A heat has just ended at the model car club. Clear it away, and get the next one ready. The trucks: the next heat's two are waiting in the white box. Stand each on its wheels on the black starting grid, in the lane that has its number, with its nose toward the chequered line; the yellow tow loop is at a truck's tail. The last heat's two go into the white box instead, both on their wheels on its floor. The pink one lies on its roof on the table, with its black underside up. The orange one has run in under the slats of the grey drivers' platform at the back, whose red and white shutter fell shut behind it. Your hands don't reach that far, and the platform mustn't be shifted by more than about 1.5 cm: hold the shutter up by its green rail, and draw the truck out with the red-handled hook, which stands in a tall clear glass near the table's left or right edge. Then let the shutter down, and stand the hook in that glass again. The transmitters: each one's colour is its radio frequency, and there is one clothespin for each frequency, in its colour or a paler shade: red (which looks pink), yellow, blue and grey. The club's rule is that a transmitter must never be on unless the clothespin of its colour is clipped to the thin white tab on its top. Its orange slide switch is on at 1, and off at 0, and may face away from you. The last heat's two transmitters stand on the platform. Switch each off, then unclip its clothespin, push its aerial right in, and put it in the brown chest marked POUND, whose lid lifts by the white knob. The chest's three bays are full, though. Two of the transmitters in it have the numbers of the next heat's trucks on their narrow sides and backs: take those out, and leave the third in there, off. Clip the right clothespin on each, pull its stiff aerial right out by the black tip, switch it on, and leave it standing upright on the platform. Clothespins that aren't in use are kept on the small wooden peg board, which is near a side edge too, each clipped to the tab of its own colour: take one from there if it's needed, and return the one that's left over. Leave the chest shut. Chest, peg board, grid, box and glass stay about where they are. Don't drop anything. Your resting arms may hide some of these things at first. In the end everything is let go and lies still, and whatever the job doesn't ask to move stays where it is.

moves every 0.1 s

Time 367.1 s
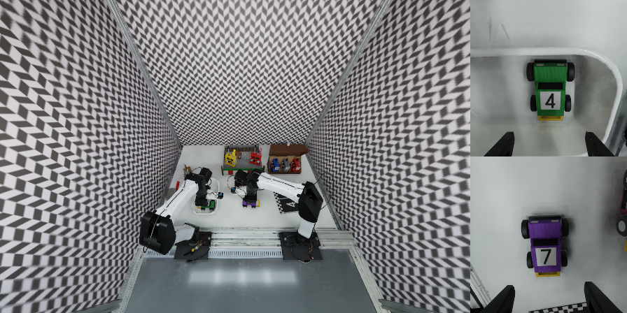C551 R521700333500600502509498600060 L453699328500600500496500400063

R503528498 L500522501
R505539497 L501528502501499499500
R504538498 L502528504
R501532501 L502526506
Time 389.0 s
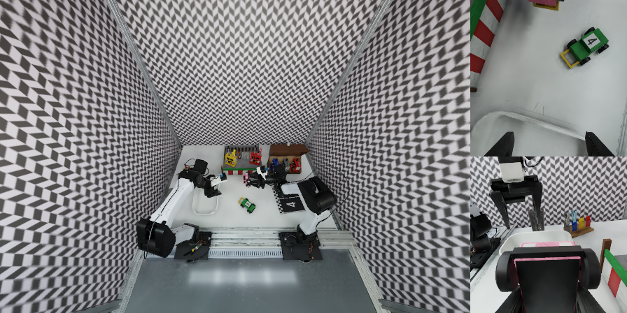C551 R518680355400502499500505600042 L476681339554583515526500404063

R501486501506500503490
R500490501504500502490
R500493501503501501490
R500494501
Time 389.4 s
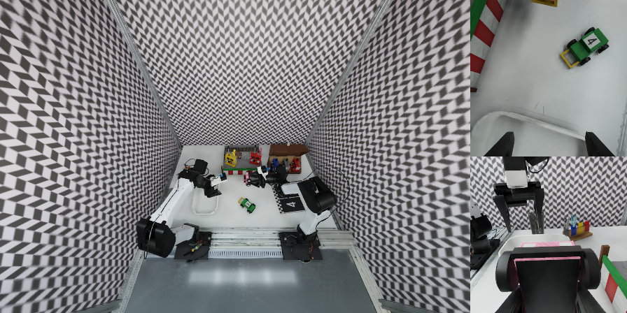C551 R518678355400500499499502600042 L476681339554583515526500404063

R500495501
R500497501
hold
R499501502
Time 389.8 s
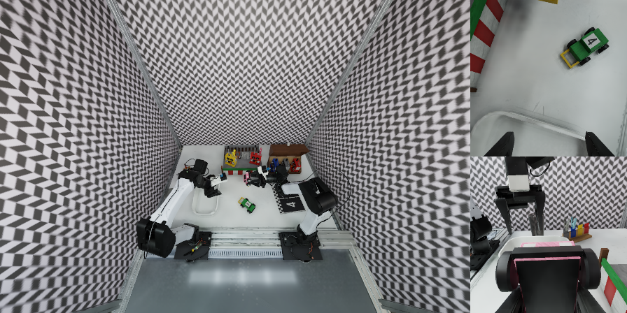C551 R518676354400500499499501600042 L476681339554583515526500404063

hold
hold
R500501502
R500501502
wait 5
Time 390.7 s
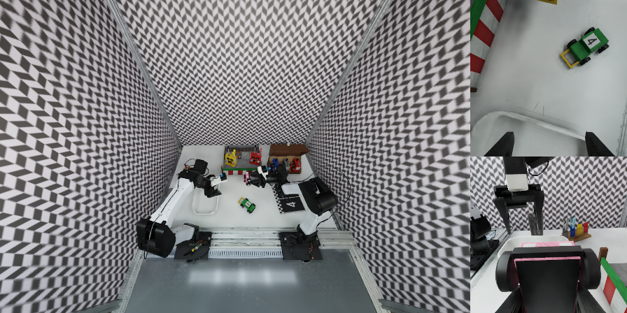C551 R518677355400500500500501600042 L476681339554583515526500404063

L502500501497498497500
L504499502494496494500
L508499502489493489500
L513498502485490484500
L515498502482489481500
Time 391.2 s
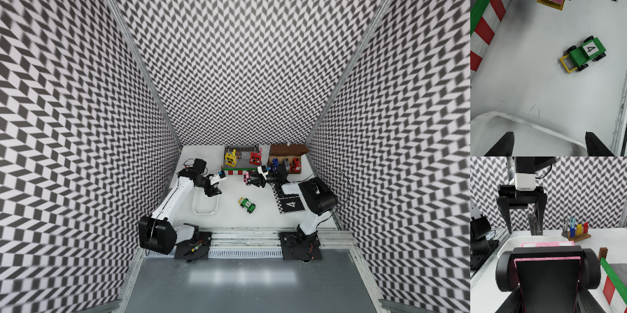C551 R518677355400500500500501600042 L476680340560579513533490406063

L517497502482488480500
L518497502481488479500
L518498501481488479500
L518500500479488478500
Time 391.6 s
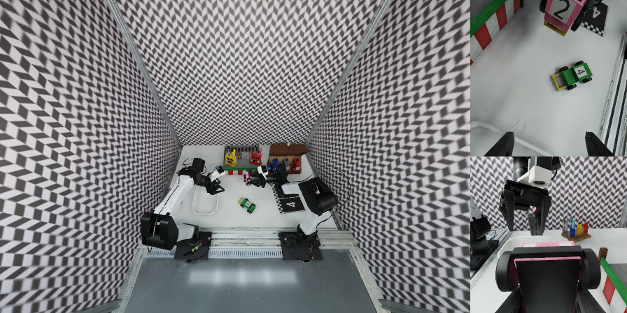C551 R518676355400500500500501600042 L480679342571570510541470414063

L517502500478488478500
L517501500479488478500
L517500501479488478500
L516498502480488478500
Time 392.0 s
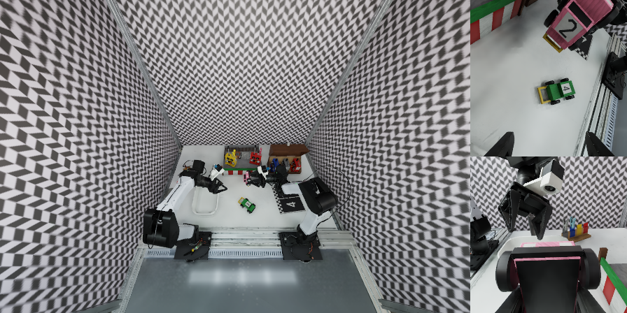C551 R518676355400500500500501600042 L484679342582557508544447427063

L516497503480488478500
L515496503480488478500
L515495503481488478500
L515493504482488478500
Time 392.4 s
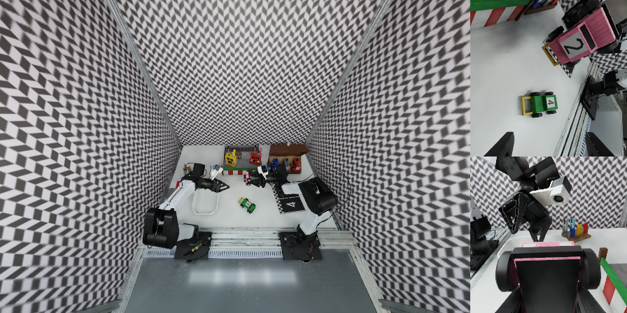C551 R518676355400500500500501600042 L487680343589544511542427447063

L515490505483489478500
L514490506484489478500
L515489506484489478500
L515488505485489479500
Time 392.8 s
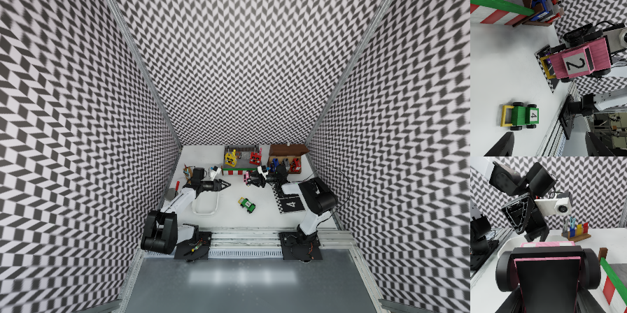C551 R518676355400500500500501600042 L490681344594530517534411468063

L515486506486489479500
L514484508487489479500
L513484508487488479500
L514485511486487479500
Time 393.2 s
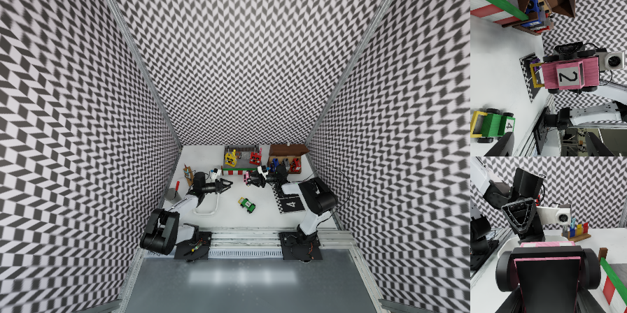C551 R518676355400500500500501600042 L494680345596516524519403487063

L514487511486486479500
L515487512491488484500
L514486511496491488500
L511486510500493492500
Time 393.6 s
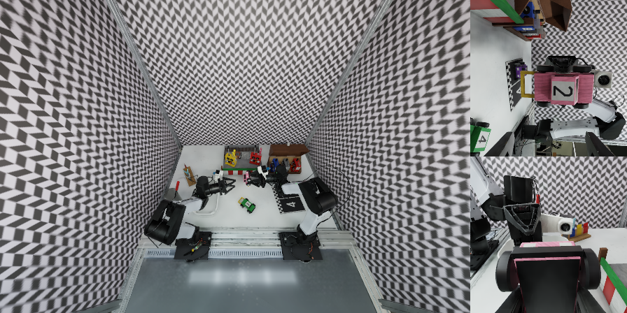C551 R518676355400500500500501600042 L499679347595507530507400501063

L509490508501495494500
L509493507502496496500
L509494507502496497500
L510493507502497497500
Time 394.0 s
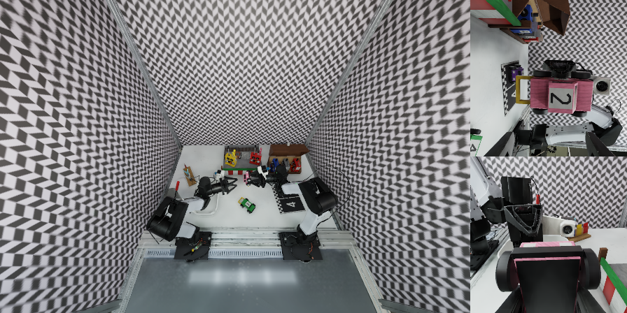C551 R518676355400500500500501600042 L502678348595505532504400503063

L509492507503497497500
L506494506503497497500
L503495504503498498500
L502495503503498498500
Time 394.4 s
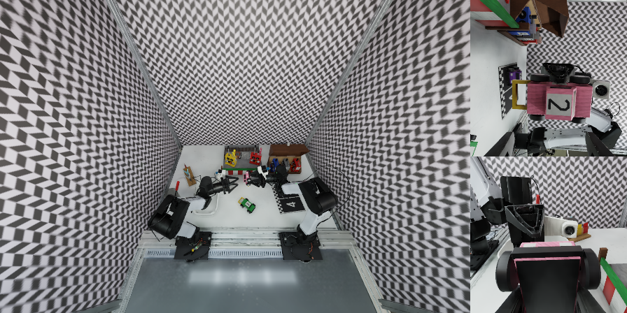C551 R518676355400500500500501600042 L503678350594504533503400503063

L502495502503498498500
L502495502503498498500
L502495502503499498500
L501496501503499499500
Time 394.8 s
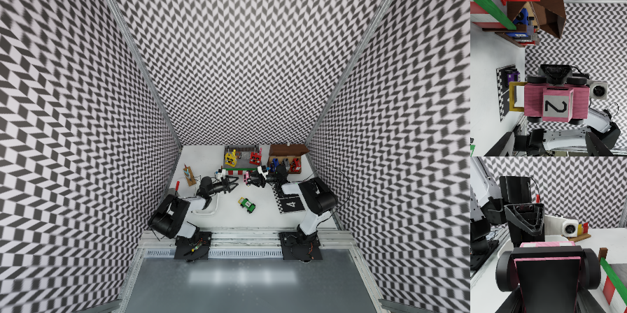C551 R518676355400500500500501600042 L504677350594503534502400502063

L500497501
hold
hold
hold
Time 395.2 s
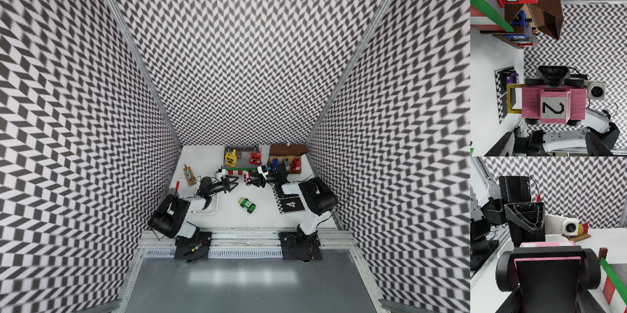C551 R518676355400500500500501600042 L504676350594502535502400501063

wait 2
L503500500
L506500501
L511501504
L514501507
L517502509
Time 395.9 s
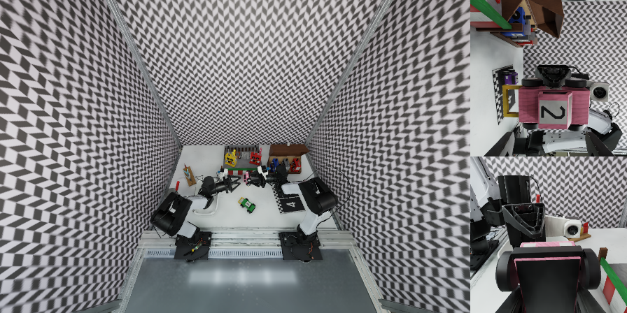C551 R518677355400500500500501600042 L507677351594502534502400501063

L517501510
L517500510500499499500
L516501511
L510501508
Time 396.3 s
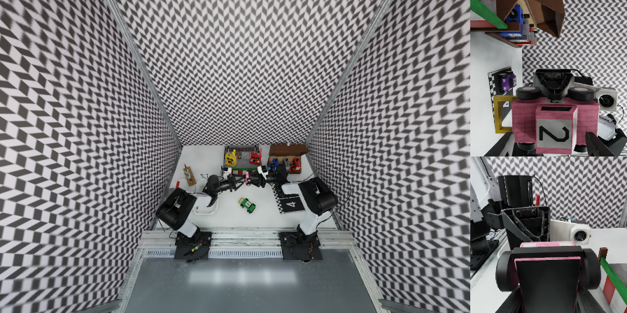C551 R518677355400500500500501600042 L513677353594502533502400500063

L505501506
L500500504
L500500503
L500501502
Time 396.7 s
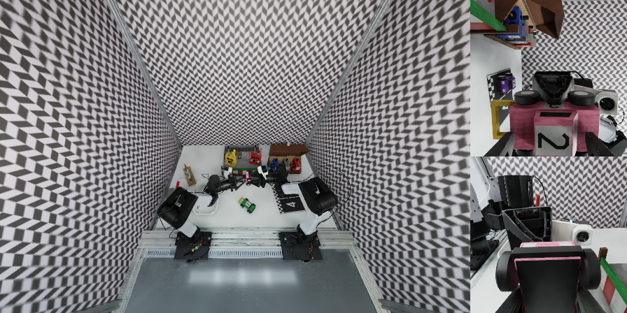C551 R518677355400500500500501600042 L514677353594501534502400500063

L500501502
L500501502
hold
L500500501500500500460
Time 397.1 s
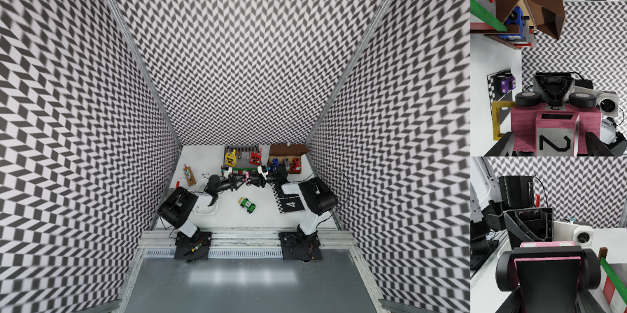C551 R518677355400500500500501600042 L514677354594501534501400501054

L500500501500500500460
L500501500500500501460
L499504499498500501464
L499504500498500501464
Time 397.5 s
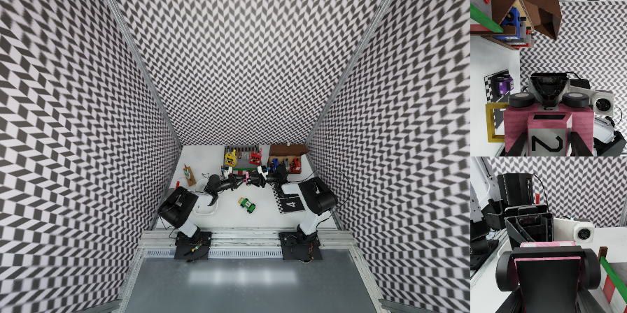C551 R518677355400500500500501600042 L514676354594500534500400499036

L499504499499500501464
L500504499
L500504499
L499504500
L499504499
L500504499
L500504499
L500504499
L499504500
R500499499500500500534 L500504499
R500499499500500500534 L500504499
R500499499500500500531 L500503499
L500498499
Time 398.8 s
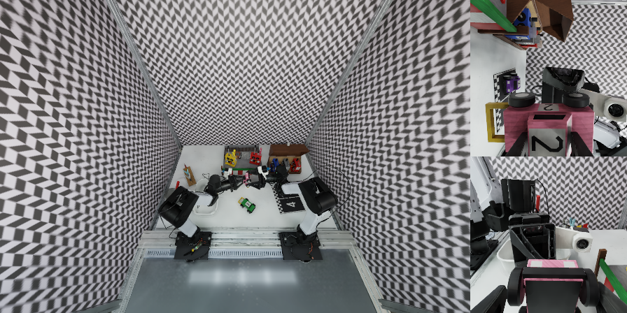C551 R518676355400499500500499600075 L514680354593505535504400505036

L500489500504501498490
R500502500 L501486500506501497490
R500502500 L501486500505501497490
R500503500 L501486500505501497490
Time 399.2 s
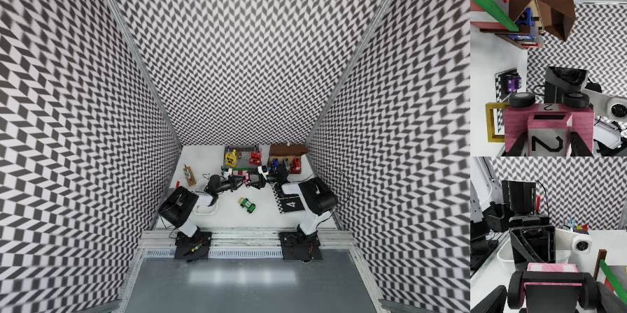C551 R518676355400499500500500600075 L514680354594505535504400505036

R500503500 L501487500505501497490
R514503501 L501489500504500498490
R525502501 L501491501503500498490
R532502499 L500493501
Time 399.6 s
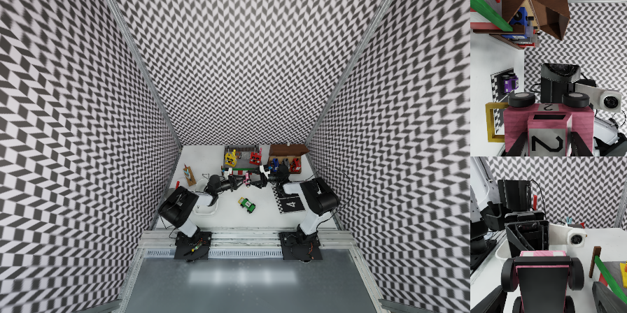C551 R522676357400500502502500600075 L514678354594503535502400502036

R523504494 L500494501
R518504492499496500500 L500495501
R515504490499495500500 L500497501
R516504490499496500500 L500498501
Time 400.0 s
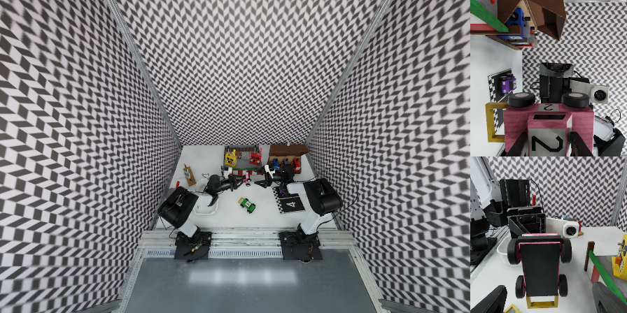C551 R529676357400500503503500600075 L514677354594502535502400501036

R515504491499497500500
R512503491499496500500
R510502491500496500500
R510503492499497500500
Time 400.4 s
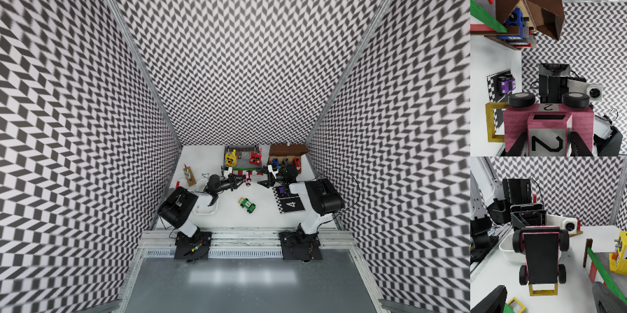C551 R533676357400499502502500600075 L514677354594501535501400500036

R510504492499497499500
R509504492499497499500
R506504492499497500500
R503505492498497500500
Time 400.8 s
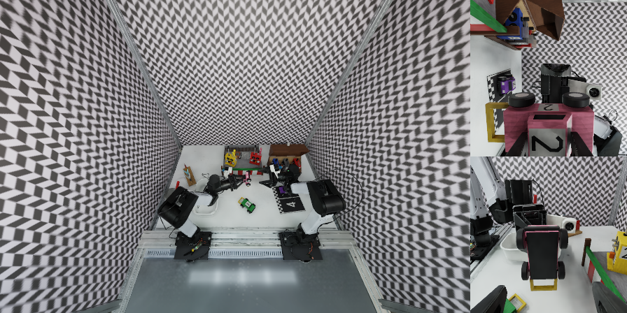C551 R535675357400499502502499600075 L514677354594501535501400500036

R501506492498497500500
R501508493497498499500
R501508494497498499500
R501508494497498499500
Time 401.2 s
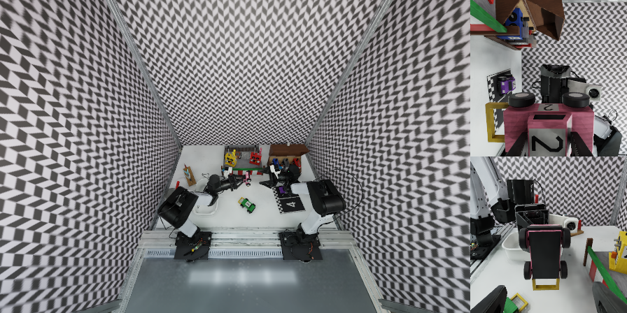C551 R535675356400500501501500600075 L514677354594501535501400500036

R501506495
R501504497
R501503499
R500502500
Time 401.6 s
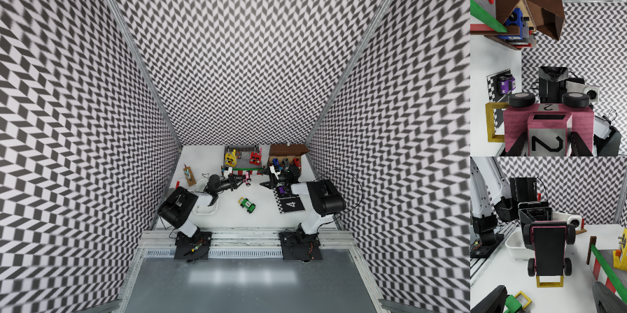C551 R535676355400500500500501600075 L514677354594501535501400501036

hold
hold
R503497493498502497500 L495502498500500505490
R507492485497503493500 L489503495500500509490
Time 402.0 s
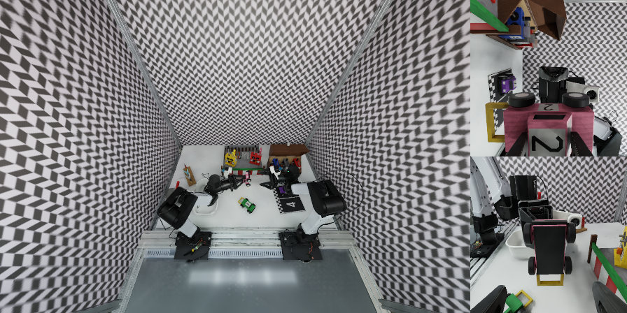C551 R536676354400501500500502600075 L513676354594503535503400501036

R511486474495506487500 L480504491501501516490
R513486468493508481500 L474508489501501522490
R510495469488511476500 L471517487499501527490
R509501467485513472500 L470524484496502530490
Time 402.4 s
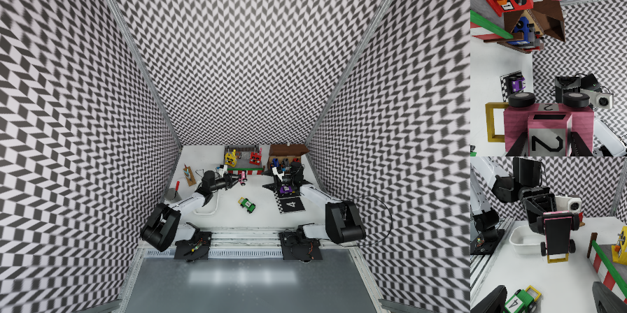C551 R538669347401513506507501600075 L506671352592515537518402496036

R505504465484513469500 L469532481494502532490
R502505466484513468500 L467535479493502533490
R498511472484512469500 L466535478493502533490
R498516480483514470500 L464532478493502533490
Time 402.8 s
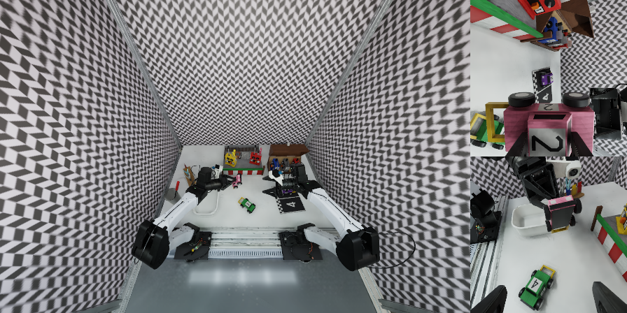C551 R537668337409540513518508598075 L497673348584539537543410497036

R498515485485515471500 L463530479494502533490
R498509488487516473500 L462528478495502532490
R498503490490517474500 L461526477495502532490
R499501491491517474500 L461524477495502532490
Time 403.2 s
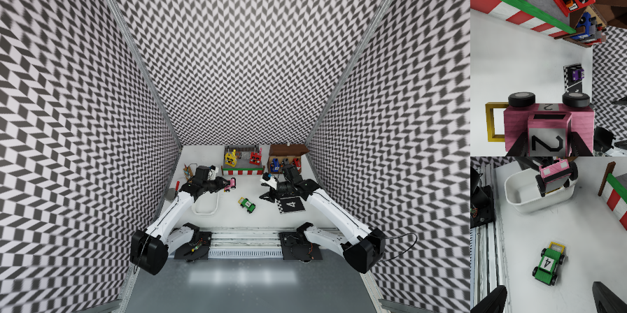C551 R534671331425564514529513595075 L487676344570561537566425498036

R499500491491518474500 L460522477495502532490
R499502493491518474500 L459521478495502532490
R499507494491519474500 L458520477495502532490
R499510495491519474500 L457519478495501532490
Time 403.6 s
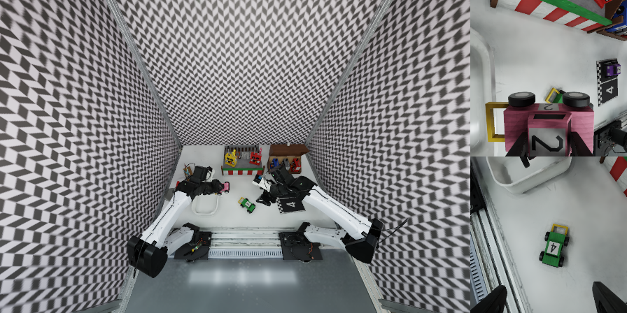C551 R531672326445582514541512590075 L477678340552578537584445498036

R495518497492519474500 L457518477495501532490
R492525499493518474500 L457516478495501532490
R490533504495516479493 L461515479495502529490
R489536508497514483493 L465514481495502527490
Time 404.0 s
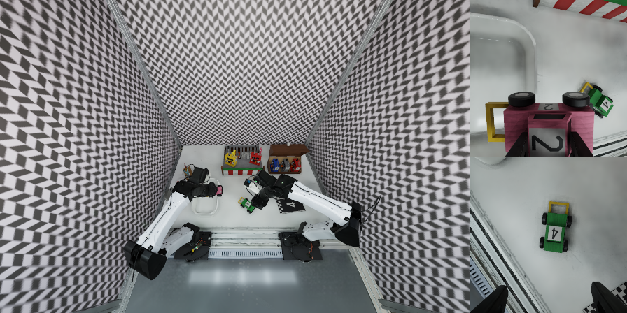C551 R527681323470595510553508584071 L467680335531588536594467499036

R487535512499512488500 L467513482495502525490
R487523511501509493500 L474511485496502520490
R484524511501507495495 L476511487496501518490
R483524511502506496495 L478512488496501516490
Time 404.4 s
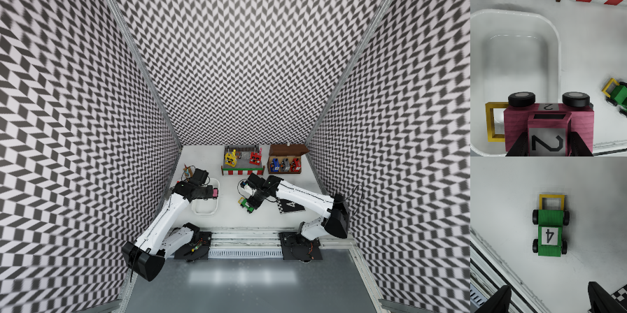C551 R525691325481598509560505580066 L461681333518591536598481499036

R482527510501505495500 L479514488496501516490
R483525509501505495500 L480514488495501515490
R485520508501504497500 L481515487495501514490
R488509508503504499500 L484516488494501512490
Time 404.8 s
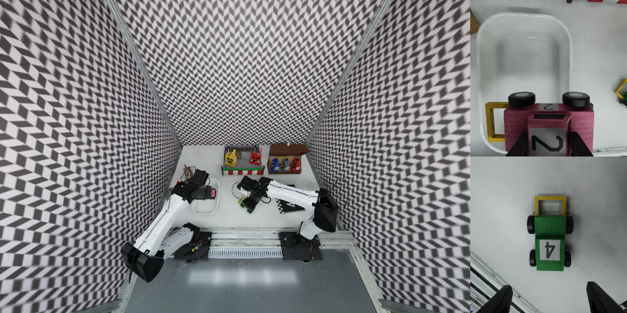C551 R522700326487599507562502578065 L458681332511592538599489499036

R490502507503503501500 L486520488494501511490
R492498506503502501500 L487524488493502510490
R492498505503502501500 L488526488493502510490
R493498504503501500500 L489524491494502509490
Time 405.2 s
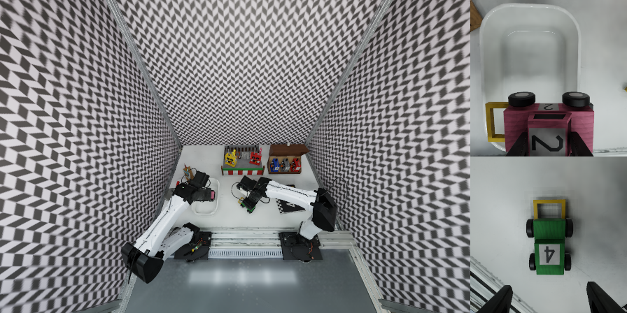C551 R521700327487599508563502577065 L457684331508593536600492499036

R493498504 L490522493495501508490
R494498504 L490521494496501508490
R495498504 L490520494496501508490
R498499502 L491517494496501508490
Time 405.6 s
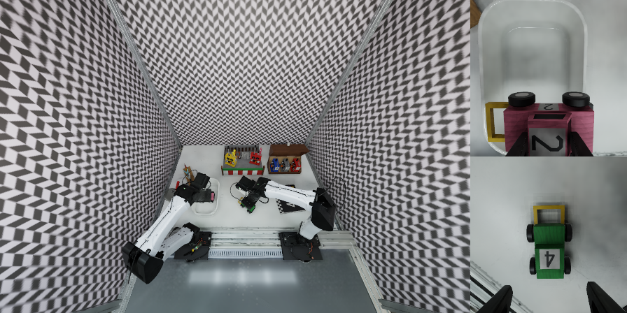C551 R520700328487599510564500577065 L456687331506593536600494499036

L492515494496501507490
L492513494496501507490
L492513493496501507490
L491513493496501507490
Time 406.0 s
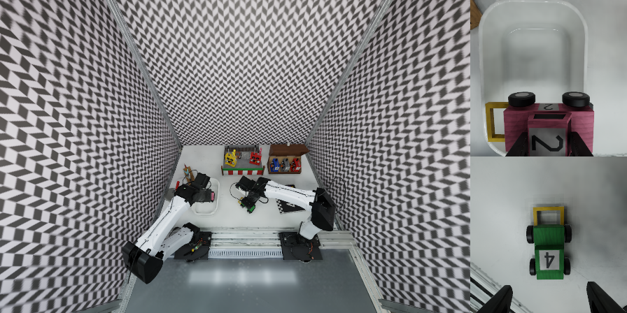C551 R520700328487599511564500577065 L456688331505593536600495499036

L492513493495501507490
L492511494496501506490
L495507495497501504490
L496505495497501503490
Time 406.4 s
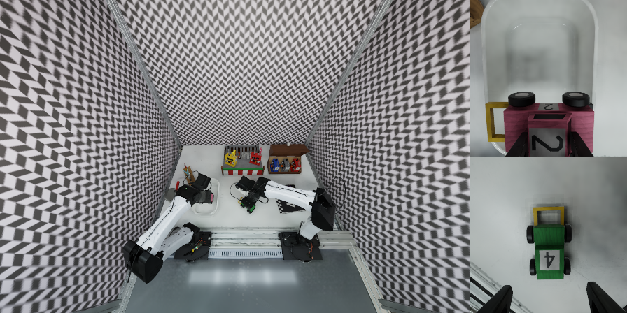C551 R520700328487599511564500577065 L454690330502594534600499498036

L498503496
L499502497
L499501498
hold
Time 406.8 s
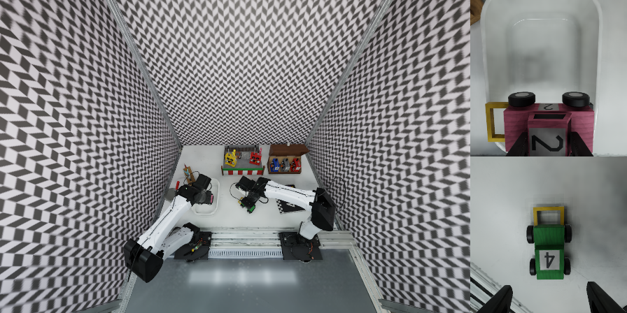C551 R520700328487599511564500577065 L454691329500595533600500498036

hold
hold
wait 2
R500508500 L500507501
R500516499 L500515501
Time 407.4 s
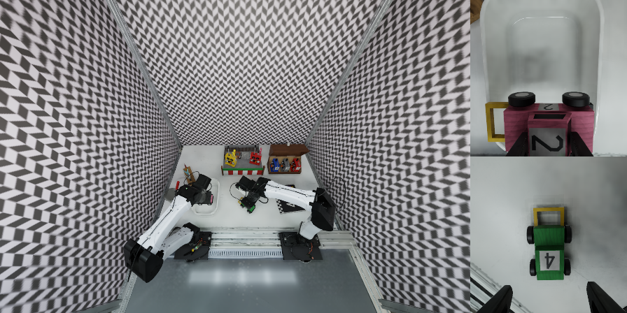C551 R519700328487598511564500577065 L454692329500595532600501497036

R501528499499501500500 L500528501
R503538498 L501535503
R501535499 L502535506503499497490
R499528500 L503531510505499496490
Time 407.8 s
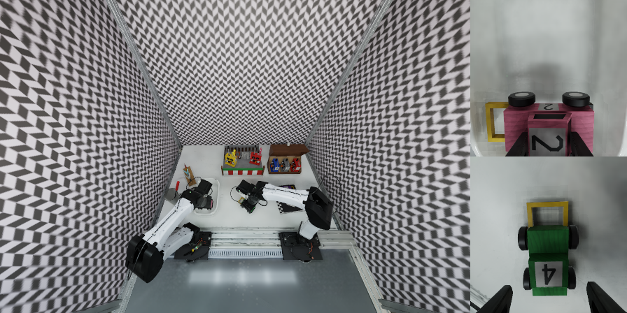C551 R521710327489599510564500577065 L452704326498596527600503498036

R497521502 L505522512506499496490
R497518501 L507517513506500496490
R499514500 L507513512505500496490
R500509500 L506512510504500497490
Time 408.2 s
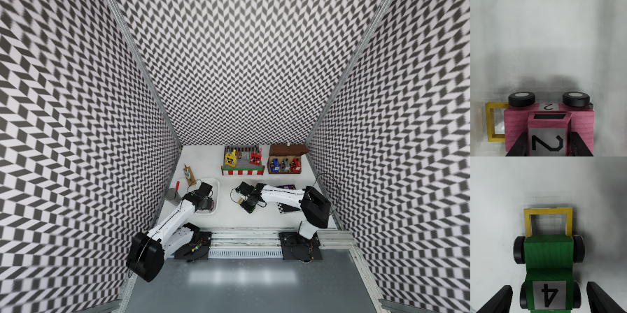C551 R520714328487599511564500577065 L452711327498595530600502498036

R501506499 L505511508503500497490
R502505499 L505509507503500497490
R503505498 L505508507503500497490
R504505498 L504508506502500497490
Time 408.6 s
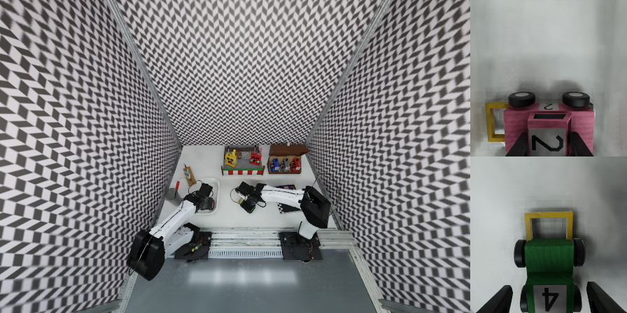C551 R519715328486598511564500577065 L453713328499595532600501498036

R504504498 L503508503
R503503499 L502507501
R501502500500501500460 L502506499
R501501500500501500460 L502506499
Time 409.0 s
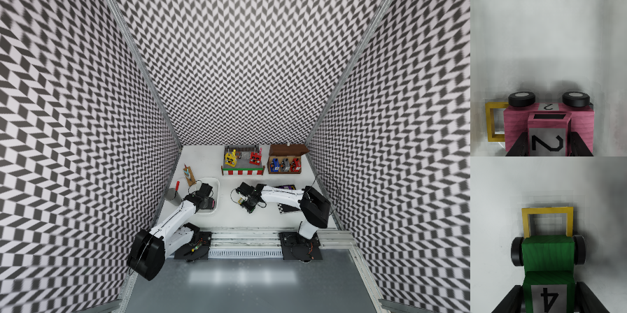C551 R520715328487598511564500576042 L453713329500594533600500498036

R500500500500500500460 L501506499
R503502498499500499463 L501506499
R503502498499500498463 L502506499
R503502498499500498463 L502506499
R503502498 L502506499
R503502498 L502505500
R503502498 L501505499500500499529
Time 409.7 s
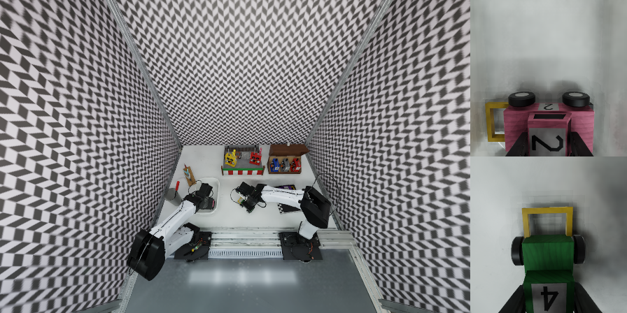C551 R519715328486598512565500576038 L453713329500594533600500498037

R502502498 L502505499500500499529
R502502499 L502505499500500499525
R501502499 L501504498
R501502499 L500503498
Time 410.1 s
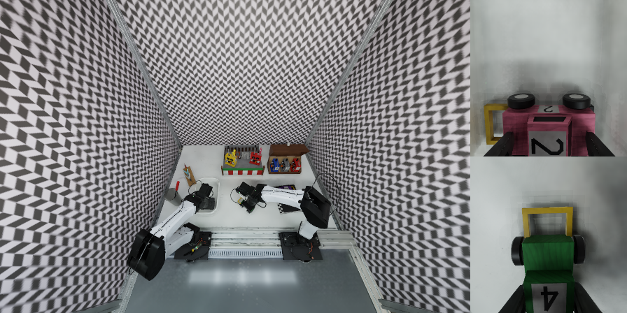C551 R520715328486598511565500576038 L453714330501594534600500498064

L501502498
L501503498
R501487500 L501503498
R501471500 L501502498
